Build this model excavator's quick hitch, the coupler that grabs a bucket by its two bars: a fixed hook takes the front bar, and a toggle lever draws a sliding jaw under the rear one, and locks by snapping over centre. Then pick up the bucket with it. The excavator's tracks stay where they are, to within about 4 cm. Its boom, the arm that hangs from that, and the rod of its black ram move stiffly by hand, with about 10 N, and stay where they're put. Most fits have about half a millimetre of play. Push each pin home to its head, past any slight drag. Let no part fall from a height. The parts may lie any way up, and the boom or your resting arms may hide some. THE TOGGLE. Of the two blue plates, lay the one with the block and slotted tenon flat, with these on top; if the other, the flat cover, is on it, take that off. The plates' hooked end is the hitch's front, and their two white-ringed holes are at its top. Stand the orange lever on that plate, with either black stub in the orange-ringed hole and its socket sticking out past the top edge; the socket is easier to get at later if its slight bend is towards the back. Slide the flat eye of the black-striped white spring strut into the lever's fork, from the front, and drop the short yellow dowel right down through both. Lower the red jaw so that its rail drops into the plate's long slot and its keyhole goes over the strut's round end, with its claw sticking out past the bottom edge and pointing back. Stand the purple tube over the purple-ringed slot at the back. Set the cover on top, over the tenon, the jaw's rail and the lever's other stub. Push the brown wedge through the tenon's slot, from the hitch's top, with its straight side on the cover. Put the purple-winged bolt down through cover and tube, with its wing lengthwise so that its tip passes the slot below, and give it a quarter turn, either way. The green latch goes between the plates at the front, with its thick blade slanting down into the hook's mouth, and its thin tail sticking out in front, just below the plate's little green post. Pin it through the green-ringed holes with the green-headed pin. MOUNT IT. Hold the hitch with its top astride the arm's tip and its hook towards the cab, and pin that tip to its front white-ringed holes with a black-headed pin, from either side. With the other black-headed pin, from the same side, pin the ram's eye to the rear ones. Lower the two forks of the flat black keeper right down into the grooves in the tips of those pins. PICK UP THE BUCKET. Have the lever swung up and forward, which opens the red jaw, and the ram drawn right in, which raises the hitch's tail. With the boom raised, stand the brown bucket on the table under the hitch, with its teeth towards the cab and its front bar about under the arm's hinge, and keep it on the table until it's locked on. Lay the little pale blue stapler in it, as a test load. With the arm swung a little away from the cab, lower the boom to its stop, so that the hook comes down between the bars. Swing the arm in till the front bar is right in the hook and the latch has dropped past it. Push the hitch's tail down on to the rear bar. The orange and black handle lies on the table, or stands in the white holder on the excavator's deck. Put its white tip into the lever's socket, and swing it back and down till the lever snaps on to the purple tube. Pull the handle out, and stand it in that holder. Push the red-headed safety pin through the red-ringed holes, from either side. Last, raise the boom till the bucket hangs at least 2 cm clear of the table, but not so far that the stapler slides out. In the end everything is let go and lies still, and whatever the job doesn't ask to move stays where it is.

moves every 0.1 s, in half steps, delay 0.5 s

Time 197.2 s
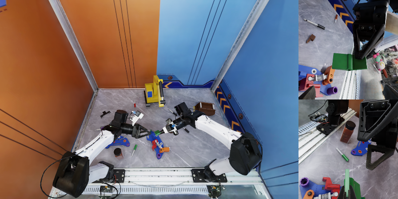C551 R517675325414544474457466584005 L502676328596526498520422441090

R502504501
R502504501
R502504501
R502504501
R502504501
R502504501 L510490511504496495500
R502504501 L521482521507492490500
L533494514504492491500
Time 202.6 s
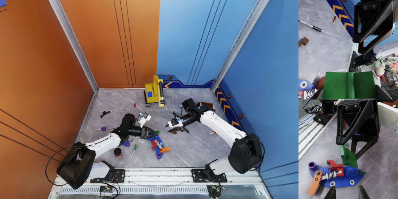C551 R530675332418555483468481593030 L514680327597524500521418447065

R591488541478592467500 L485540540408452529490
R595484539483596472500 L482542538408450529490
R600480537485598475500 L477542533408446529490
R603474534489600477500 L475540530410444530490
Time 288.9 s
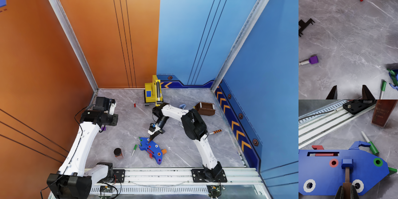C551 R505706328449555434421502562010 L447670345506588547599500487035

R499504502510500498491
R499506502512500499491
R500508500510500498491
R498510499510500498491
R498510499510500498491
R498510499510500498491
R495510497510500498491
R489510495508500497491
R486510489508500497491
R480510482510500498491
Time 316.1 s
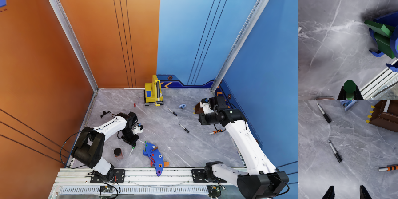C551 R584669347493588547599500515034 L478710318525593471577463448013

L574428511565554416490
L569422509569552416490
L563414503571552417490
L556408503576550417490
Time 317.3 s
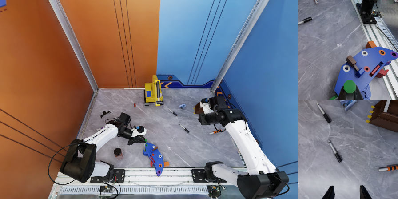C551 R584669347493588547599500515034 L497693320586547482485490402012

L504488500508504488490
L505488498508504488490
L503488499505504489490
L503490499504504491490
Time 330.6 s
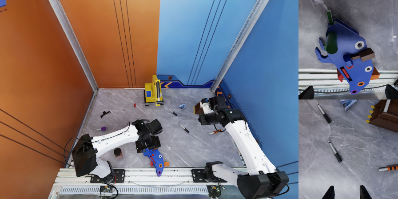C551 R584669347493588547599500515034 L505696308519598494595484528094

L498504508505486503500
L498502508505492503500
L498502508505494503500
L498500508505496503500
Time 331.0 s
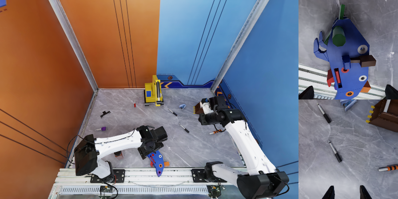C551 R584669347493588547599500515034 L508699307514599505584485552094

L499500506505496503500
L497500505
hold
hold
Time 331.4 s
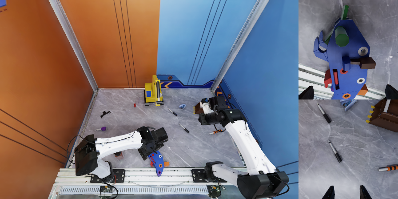C551 R584669347493588547599500515034 L508699307514599507581485556094

hold
hold
hold
hold
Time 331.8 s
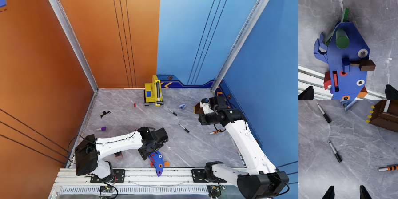C551 R584669347493588547599500515034 L508699308513599508581485557094

L512506503500500496500
L521514508502500492500
L518534509501500494500
L511550505499500497500
L505550503
L509540504
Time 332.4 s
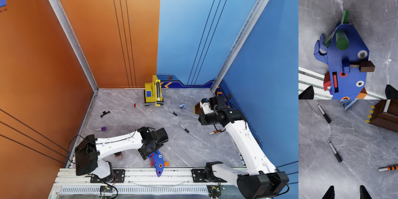C551 R584669347493588547599500515034 L508699308512599509580484557094

L509530504499500497500
L505526503498500499500
L500520500
L498512499
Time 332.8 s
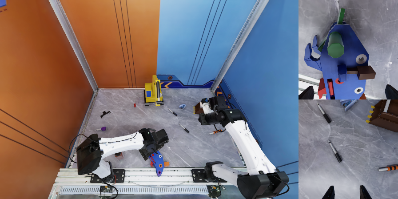C551 R584669347493588547599500515034 L509704309513599510580484557094

L498506499
L498504499
L498504499
L498504499
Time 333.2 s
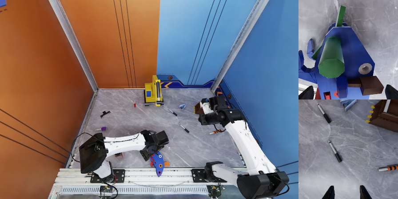C551 R584669347493588547599500515034 L510709309513599510580484557094

L499504497
L499504497
L499502497
hold
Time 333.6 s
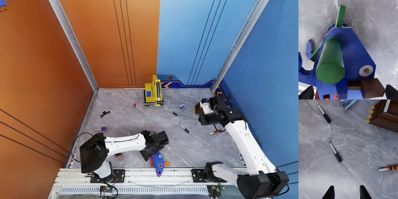C551 R584669347493588547599500515034 L510710309513599510580484557094

hold
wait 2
L500500500502500501494
L500500500502500501494
L500500500502500501488
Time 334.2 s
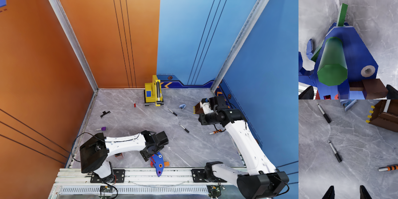C551 R584669347493588547599500515034 L510710309513599509580484557094

L499500502502500501488
L499500502502500501488
L499500502502500501488
L497500501499500502488
L497500501499500502488
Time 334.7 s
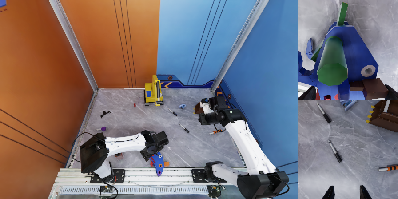C551 R584669347493588547599500515034 L510710309513599509580484557087

L499500502499500502494
L500500500500500500494
L500500500500500500494
L500500500500500500504
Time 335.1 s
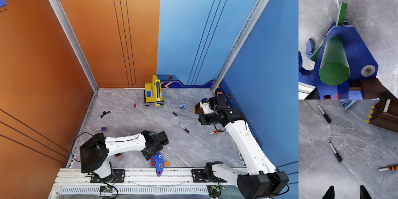C551 R584669347493588547599500515034 L510710309513599509580484557076

hold
hold
hold
hold
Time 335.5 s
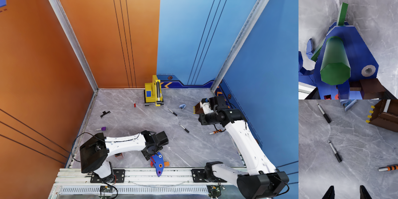C551 R584669347493588547599500515034 L510710309513599509580484557075

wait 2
L500500504500496500490
L498500508500492500490
L500500513500490500490
L498500517500488500490
L500500529502488501490
L500500542502490501490
L505496554503492499486
L506494561504494497486
L504494562504496497488
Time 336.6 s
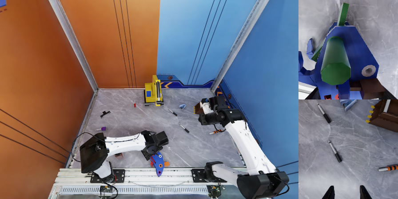C551 R584669347493588547599500515034 L509710309513599509580484558074

L503494559504496497489
L504494557504498497493
L504494557504498497493
L504494557504498497493
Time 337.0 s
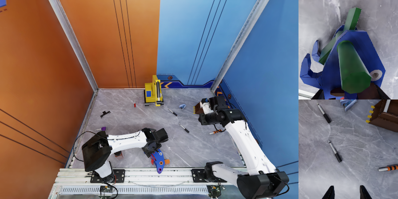C551 R584669347493588547599500515034 L509711314511599508577486562062

L504494557
L504494557504498497490
L503494559
L504494553503496499490
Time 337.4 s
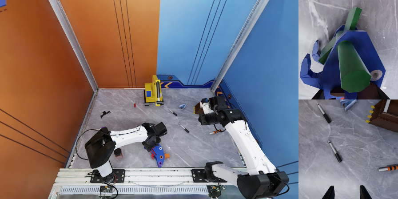C551 R584669347493588547599500515034 L509711321511599508576486564062

L503494548
L502494532
L501494521
L502494514
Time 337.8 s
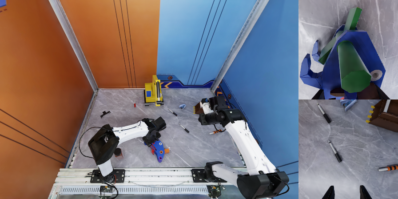C551 R584669347493588547599500515034 L509711329511599509574486565062

L500494513
L502494514
L501494512
L502494510
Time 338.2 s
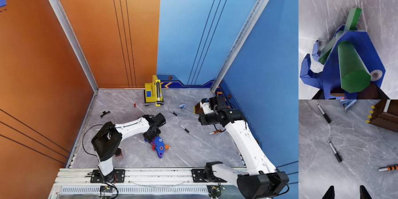C551 R584669347493588547599500515034 L509711334511599509574486566062

L502494505
L502494505
L503494504
L503494504
L503494504
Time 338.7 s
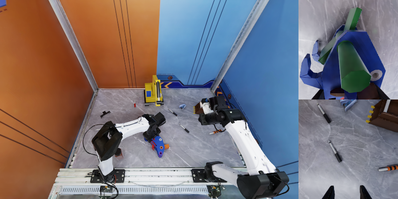C551 R584669347493588547599500515034 L509711335511599509574486566062

L503494504
L503494504
L504496502
L504496500
L504496500
L504496500
L504496500
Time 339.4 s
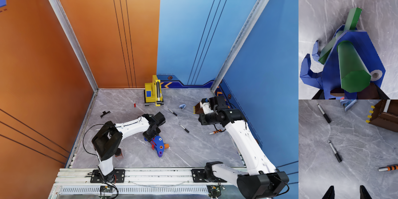C551 R584669347493588547599500515034 L509711336511599509573486566062

L504496500
L504498497
L504498497501500498526
L504498497501500498526
L504498497499500497517
L498502495
L496504494
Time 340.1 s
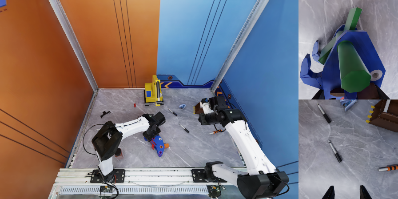C551 R584669347493588547599500515034 L509711336510599510573486566062

L497504492
R492500516505498503500 L489496486496500503500
R485498535512496508500 L483488481493500505500
R473508565518494513500 L474464476492500507500
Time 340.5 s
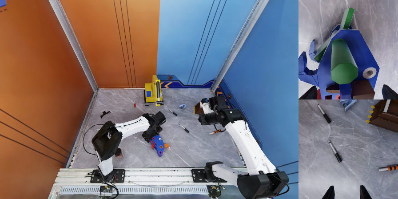C551 R584669347493588547599500515034 L510710337512599511573484566086

R462520588522490519500 L470442475491502509500
R453542606523488522500 L461414488502516510500
R447550619525486526500 L450398503510532511500
R443554623532480526500 L416400508516544517500
R439554622536474526500 L387408514520552523500
R437554616545462522495 L369420515524558529500
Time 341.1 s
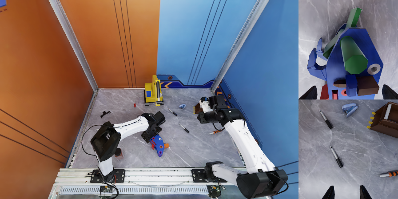C551 R582669351490586551599502516034 L508707335510599509573486567086

R436554611552452516495 L368426516526562530500
R438562592556444507500 L369438519527568531500
R439568577562438501500 L368448521529570532500
R448564548555442497500 L368464521530574534500
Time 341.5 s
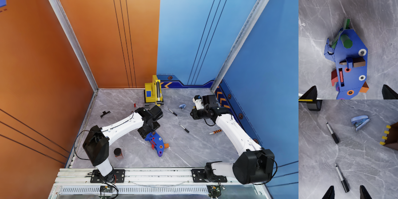C551 R577680364481582554597509521034 L504693336512598514579482558086

R458558528548448497500 L371474520530578534500
R471534515536462499500 L372486523530570534500
R479522507526474501500 L374490526529564532500
R484504506519482502500 L404498520522546524500
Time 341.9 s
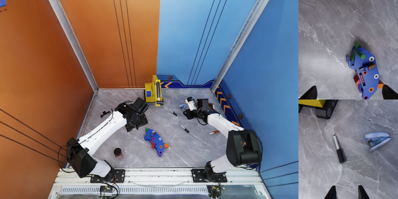C551 R568698379463572559590512542029 L483676340510595528593481531086

R488496503514488502500 L430502517516532519500
R491496500510492503500 L471506515510524511500
R492498498505494503500 L495508515505518507500
R493500497503494504500 L504506515505514503500
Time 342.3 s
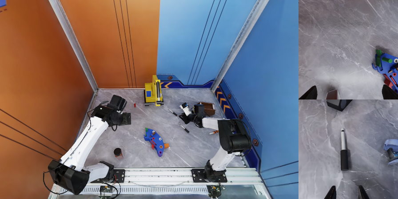C551 R564711381452565559580504560029 L462670342508592539599489506086

R493500497503494504500 L504506515505508503500
R494502495503494504500 L504506515504506500500
R495504496 L502506514504504500500
R499504497 L501504512
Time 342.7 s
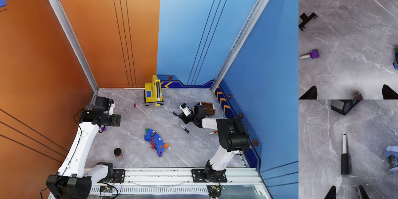C551 R563712382450561561577500564029 L447669343504589545600499492086

L500504509
L499502506
L500502504
hold
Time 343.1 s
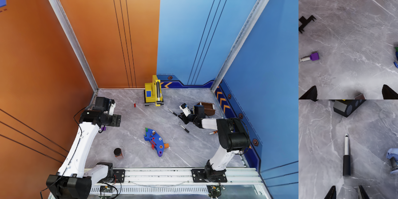C551 R562711382448560561576500565029 L447670343505589546599500489086

hold
hold
hold
hold
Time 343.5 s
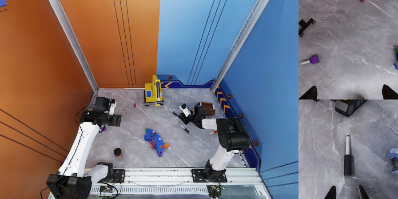C551 R562712382447559561575500566029 L447670345506588548599500487086

hold
hold
R495502511503502499500
R490504522504504500500
R480518533
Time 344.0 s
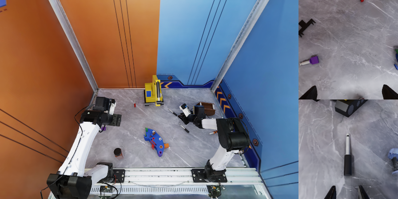C551 R562712382447559561575500566029 L447670345506588547599500487086

R474524541503504499500
R469518545
R472506544507504499500
R478496541507504499500
R483496536506504501500
R489494528504504500500
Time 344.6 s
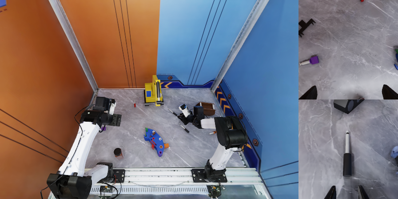C551 R561716383447560560575501566029 L447670345506588547599500487086

R492494521
R494494513
R494496513
R494494513
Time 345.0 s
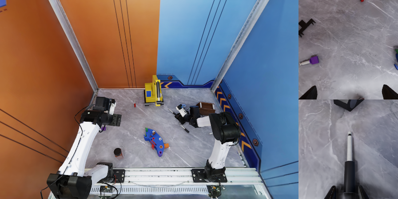C551 R557720387446560559574501567029 L447670345506588547599500487086

R494494513
R497496512
R500496509
R502496505
hold
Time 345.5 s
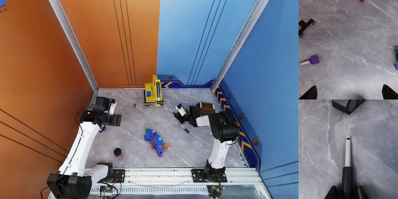C551 R557720388446559560574501567029 L447670345506588547599500487086

hold
hold
hold
R500498500500500500471
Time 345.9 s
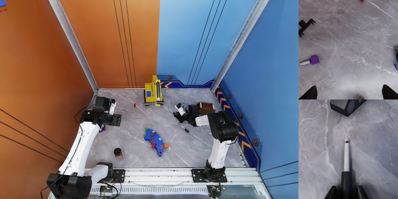C551 R556719389447559561575500566029 L447670345506588547599500487086

R500498500500500500471
R498498499500500500488
R498498499500500500488
R500498500500500500488
R502494492495498496490
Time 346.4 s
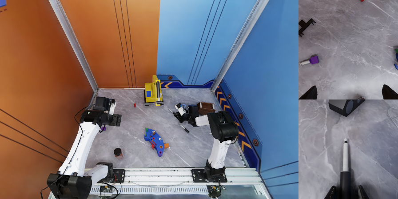C551 R556719390447559561576500566021 L447670345506588547599500487086

R504490482492496494490
R498472463496482476490
R489454444505468458490
R476438422512450443490
R466430408518440435490
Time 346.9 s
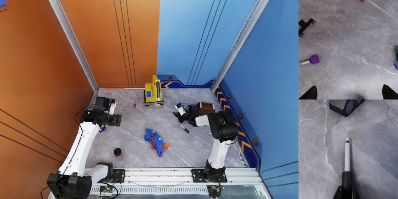C551 R556719390447559561576500566013 L447670345506588547599500487086

R470438397518434431490
R478450389517434428490
R485462388515434427490
R488464390514434425490
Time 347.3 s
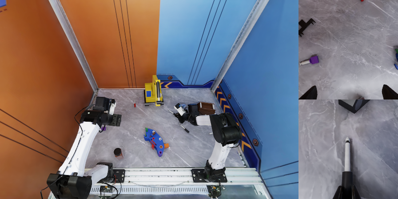C551 R555716385449566556569493572013 L447670345506588547599500487086

R489464393514434425490
R491462394517436424490
R496464394517436424490
R501468396517438424490
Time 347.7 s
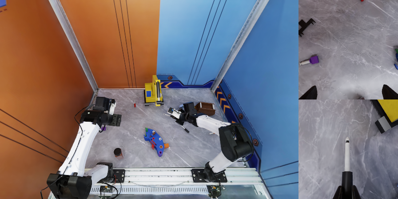C551 R546703371453574548537467587013 L447670345506588547599500487086

R503472402517440424490
R506472405517440424490
R507474406519440423490
R508474409519440423490
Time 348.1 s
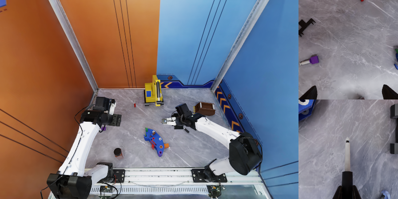C551 R539695355464583542491453588013 L447670345506588547599500487086

R509478411519440423490
R511484417520442421490
R512490419522442417490
R511490421525440416490
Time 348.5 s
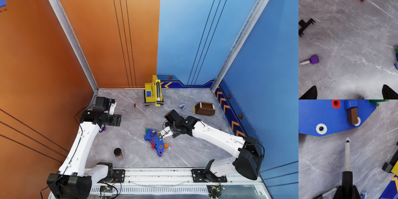C551 R532689339477589540448454572013 L447670345506588547599500487086

R496496429526446433490
R481502438524452450490
R502518468518470462490
R526530492512484466490
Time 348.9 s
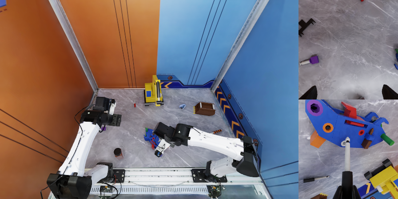C551 R525684323489589544416468543013 L447670345506588547599500487086

R540524510509494471490
R542520514508498475490
R538516514507498477490
R536516513506498478490
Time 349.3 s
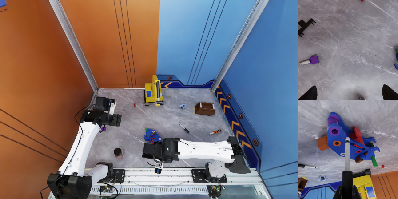C551 R517684308495586551402486513013 L447670345506588547599500487086

R536514513506498478490
R536516513506498478490
R531512510505498480490
R522506509504500487490
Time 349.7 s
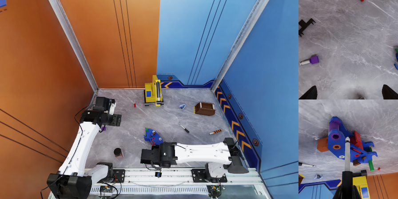C551 R517685307496585553401490509013 L447670345506588547599500487086

R513502504502500492490
R508500502
R504500500
hold
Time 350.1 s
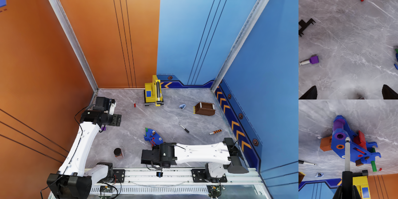C551 R519686308499584554401494508013 L447670345506588547599500487086

hold
hold
hold
R497500501
